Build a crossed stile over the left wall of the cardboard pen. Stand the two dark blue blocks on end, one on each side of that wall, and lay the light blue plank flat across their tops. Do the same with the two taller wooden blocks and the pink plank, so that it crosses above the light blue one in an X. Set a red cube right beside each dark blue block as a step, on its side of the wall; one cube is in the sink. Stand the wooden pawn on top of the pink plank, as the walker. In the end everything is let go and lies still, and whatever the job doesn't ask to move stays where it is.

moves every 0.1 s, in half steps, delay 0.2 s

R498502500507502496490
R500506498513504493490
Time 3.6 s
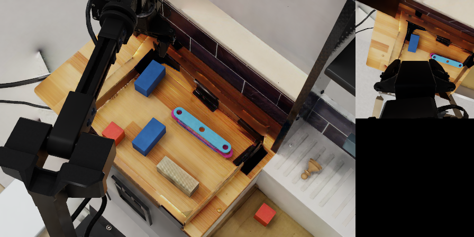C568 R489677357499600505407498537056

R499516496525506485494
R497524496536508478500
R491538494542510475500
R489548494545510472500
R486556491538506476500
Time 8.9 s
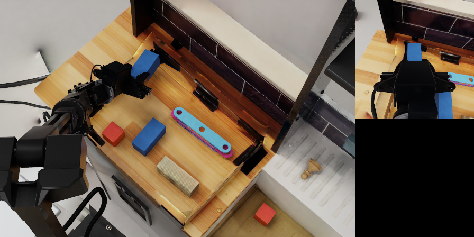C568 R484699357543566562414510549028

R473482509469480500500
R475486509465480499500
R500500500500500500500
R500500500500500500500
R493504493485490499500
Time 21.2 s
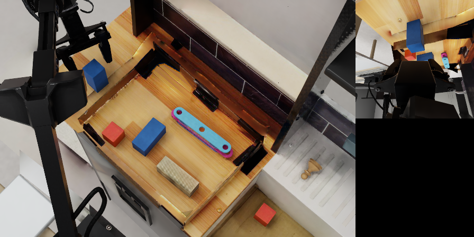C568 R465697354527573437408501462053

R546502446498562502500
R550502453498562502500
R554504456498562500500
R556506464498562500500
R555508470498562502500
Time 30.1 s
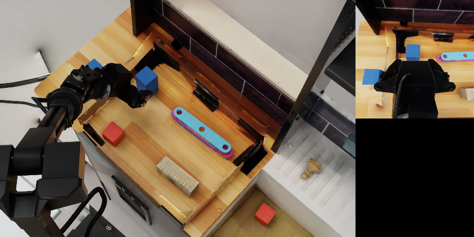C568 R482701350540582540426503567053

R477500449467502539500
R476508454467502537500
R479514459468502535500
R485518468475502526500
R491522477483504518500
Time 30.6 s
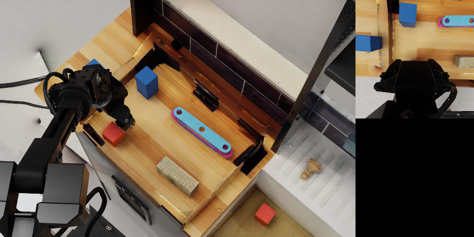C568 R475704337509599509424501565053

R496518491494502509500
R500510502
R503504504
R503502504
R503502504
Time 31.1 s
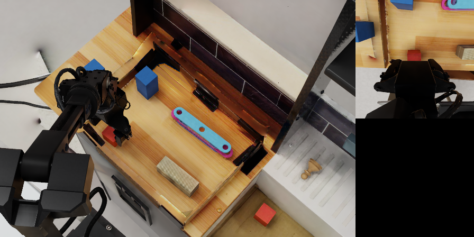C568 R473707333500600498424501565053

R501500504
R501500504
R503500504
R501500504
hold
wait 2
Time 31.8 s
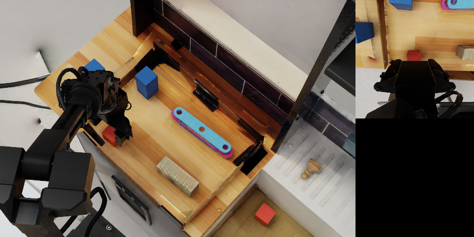C568 R473708333499600498424501565053

R500504500
R500510500
R500522498
R502530498500500500500
R502530498
R499526496
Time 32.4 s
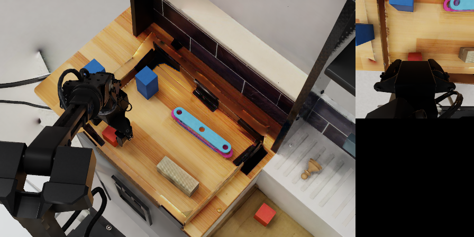C568 R473710334499600500424499565053

R499516496
R499508496
R499504496498500500465
R500502498500500500465
R500502498500500502479
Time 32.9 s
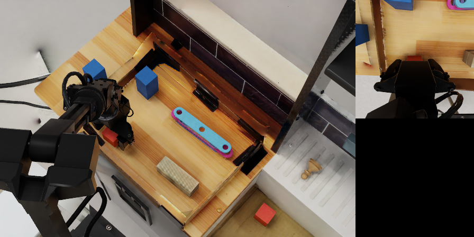C568 R473714333499600500424499565046

R500502498498500500490
R500502498498500500490
R500502498500500500490
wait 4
R500490502
R501480504502504500490
R505470505502516500490
R507464507502526500490
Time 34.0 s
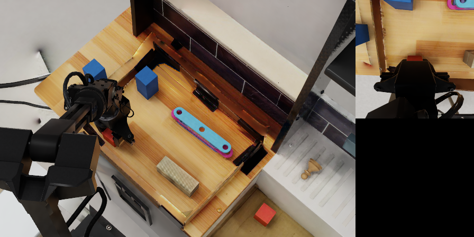C568 R473714333498600500425499566029

R516464509502540500490
R523468514504550497490
R529472514504556497490
R529474512502556500490
R531476512502558500490
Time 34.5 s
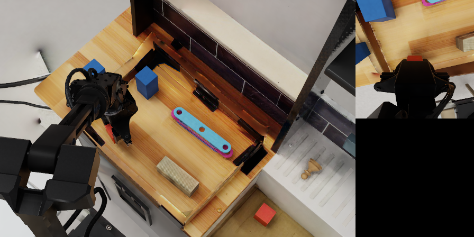C568 R476710333498600499451500587028

R533476512502560500490
R533480510502558500490
R533484512502558498490
R533482512500558498490
R533482514500558498490
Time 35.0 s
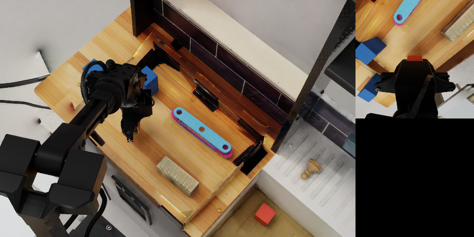C568 R483706335498600500503500600028

R534484516500558498490
R532486516500556498490
R531490524500552498490
R533494530500548498490
R530508539500534498490
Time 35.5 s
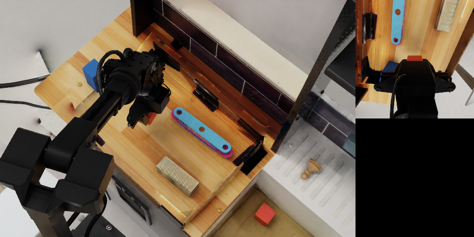C568 R490703338499600501554499584028

R530520545502522498490
R513528536502508498490
R502528528
R500518518
R500508512
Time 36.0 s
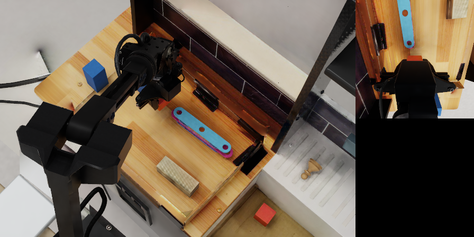C568 R495708346499600501572500569028

R500500508
R502496508
R502492508
R501492506
R501494506
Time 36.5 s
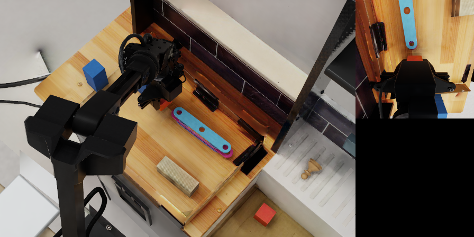C568 R496711347499600501573500568028

R502492508
R501494506
hold
hold
hold
R498506502
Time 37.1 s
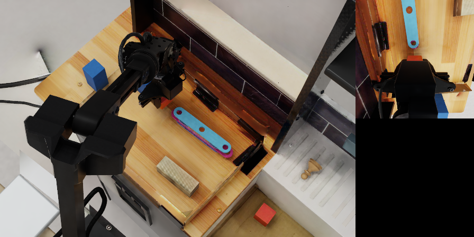C568 R496710348500600502573499569028

R494516501
R495520503500498500490
R495524503
R496518501
R498514498
R498506500498500500515
R500504500498500502515
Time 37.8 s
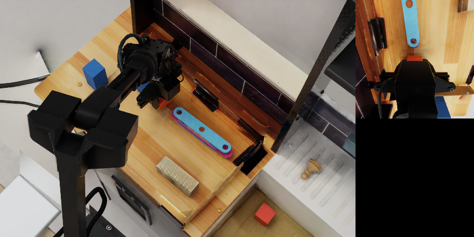C568 R495714349500600502572498569029

R500504498498500500511
R500504498
R500504498
hold
hold
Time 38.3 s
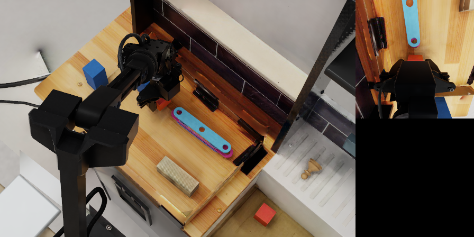C568 R495714349500600502572499569043

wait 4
R500488500
R504478497
R512466487500508500500
R520458480500516500500
R537456460502530500513
R552460443502542500513
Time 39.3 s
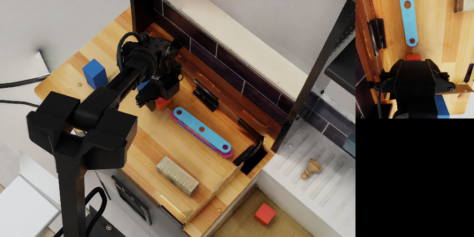C568 R495711348500600500573500568043

R574470424502554500507
R586478419504560499500
R592486410504562499500
R595490403502564500500
R592492402500564502500
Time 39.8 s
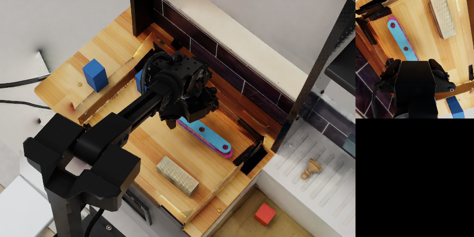C568 R509704333500600501594500535055

R592492402500564502500
R589506404502564502500
R589520404502564500500
R577544415502564500500
R566564423502564502500
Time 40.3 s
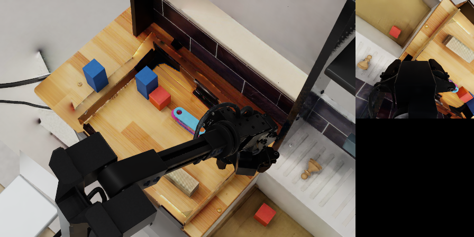C568 R530704311501600501599500484055

R547584441501556504500
R533596461500548502500
R512592489498532502500
R502582508499520504500
R498560513500508502500
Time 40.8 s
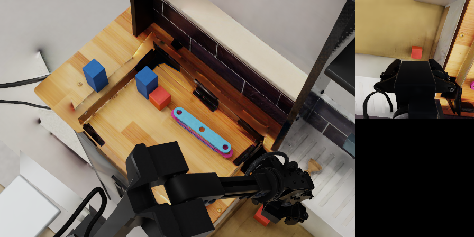C568 R542722298501600501581499441055

R497546507
R497526507
R499514504
R503504504
hold
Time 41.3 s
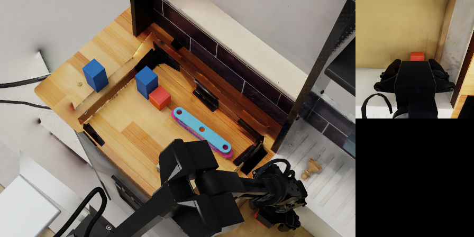C568 R542734298500600500577500436055

hold
hold
R502506500
R502512498
R501522494500504502500
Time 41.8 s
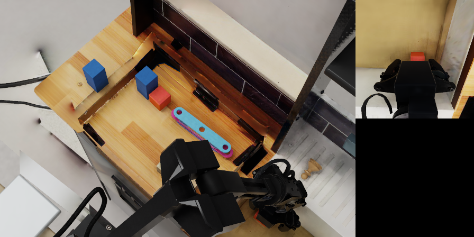C568 R543735299501600500577500436055

R502528491
R500528492
R501524494
R502516498
R500508498
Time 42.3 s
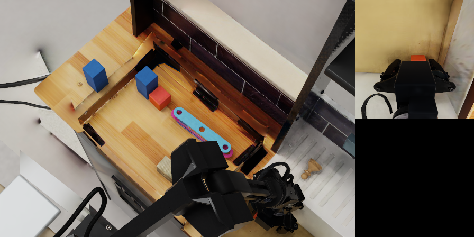C568 R543740298500600500577500436055

R502502498500502498463
R502500498500502498463
R499500496500502500477
R499500496500502502490
R501500496500502500490
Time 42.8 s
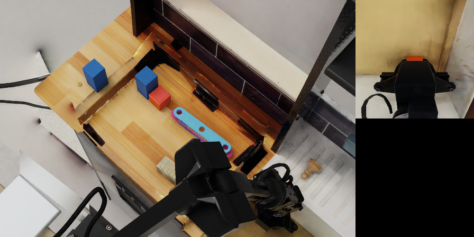C568 R543742298501600500576499435029

R500500498500500500490
R498502498
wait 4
R498490498500498502490
R496480499
R496462493500492502490
R498446488500488502490
R496420482500478500490
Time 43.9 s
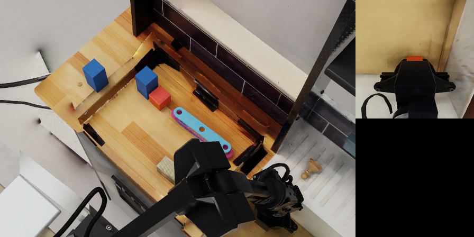C568 R543740298501600500578500437028

R489400478502470498490
R473384497502460498490
R458376517502454498490
R437386543502450498490
R421400561501448496490
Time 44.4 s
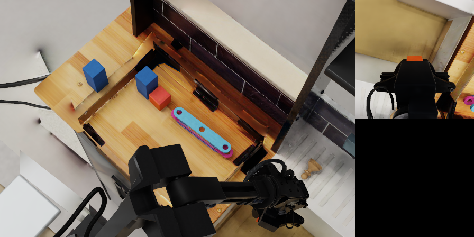C568 R539719295499600500591501459028

R404428579502446498490
R395448587502448498490
R388464592500448498490
R385472597500448500490
R383480597500448500490
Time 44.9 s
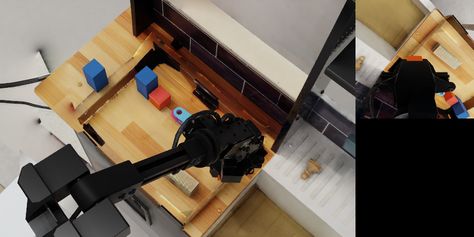C568 R519700312501600501600499500028

R383486597498448500490
R385484599500446500490
R387486596498446500490
R385490595496448501490
R385488595498452500490
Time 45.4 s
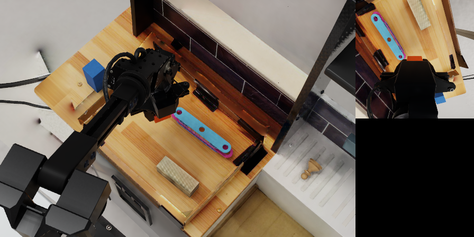C568 R492695337500600503591499542028

R386494593498464498490
R388500590498476498490
R405522574496486499490
R419542561496492499490
R449562533496496499490
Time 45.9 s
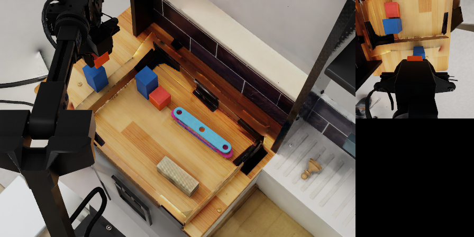C568 R466693361499600503575498566028

R475574509
R501560496
R518550486
R516528491
R509516494
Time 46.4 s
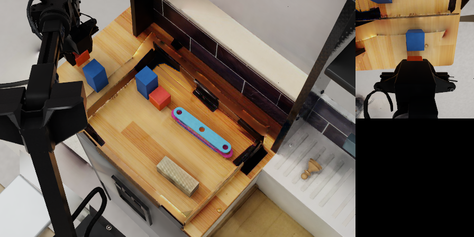C568 R458707367499600502573500568028

R505508497
R505504497
R505502497
R504502497
hold
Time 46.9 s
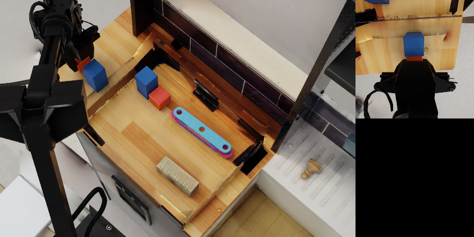C568 R458710366499600501573500568028

R504500499
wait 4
R502506498
R504514497
R505520495
R505522493
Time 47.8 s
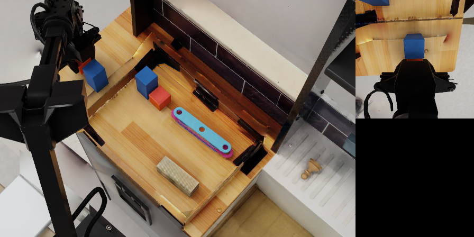C568 R458711366499600501573500569028

R503516495
R502510498
R500504500502500500516
R500502500502500500516
R500500500500500500510
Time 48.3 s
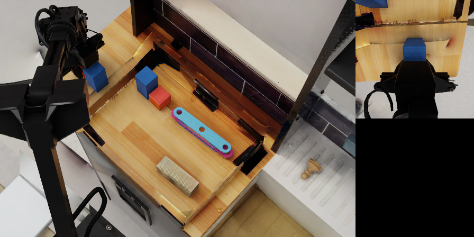C568 R459715365499600501573499569030

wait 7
R500486502
R500474502
R496458503
R491444506
R504432501
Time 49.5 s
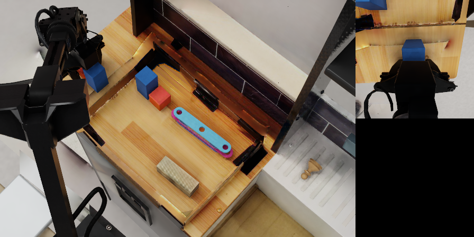C568 R460714364500600500573500569043

R515426493
R545434472504498501500
R574446452504498501500
R605468436502500500500
R619484433504498501500
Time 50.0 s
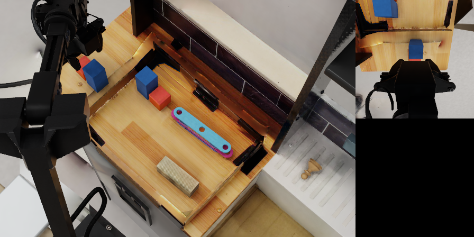C568 R465699361500600501570499571043

R625500430504498501500
R626506429502500500500
R618520429500500500500
R607532433500504502500
R588536443
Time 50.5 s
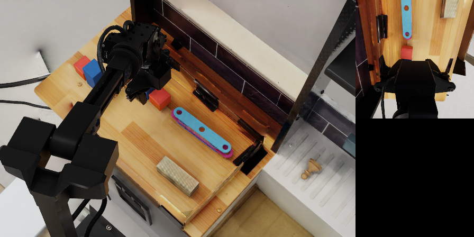C568 R494698344500600500564499577043

R574534454500506502500
R547534468
R528534478
R510524490
R503516495
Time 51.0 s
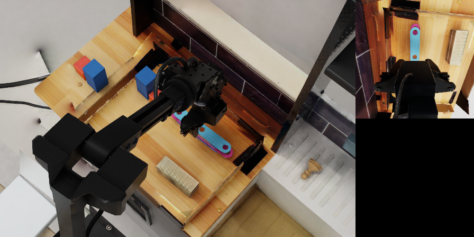C568 R513705333501600501563499577043

R500508500
R498506500
R498504502
hold
hold
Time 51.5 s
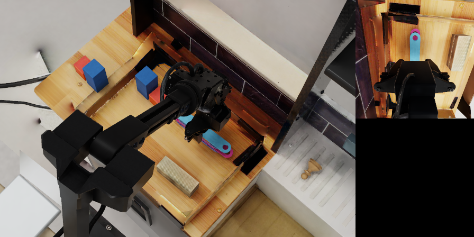C568 R514708332501600500564499577043

hold
hold
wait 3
R496506501
R493512504
R491522504
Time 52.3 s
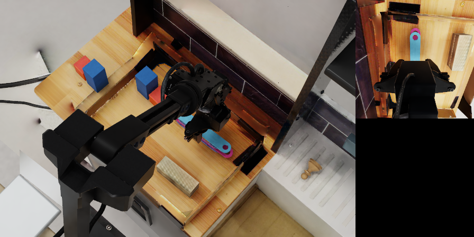C568 R514708332501600501564499577043

R489528504500502502500
R492520502
R494510501
R496504503500500500467
R498502502500500500467
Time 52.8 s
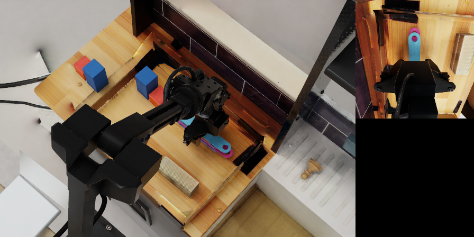C568 R514713332500600502565499576043

R496502501498500500480
R496500501498500500490
R496500501500500500490
R498500500500500500490
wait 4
R500490500
R500476502502496500490
R492454510502488500490
R480436514502482500490
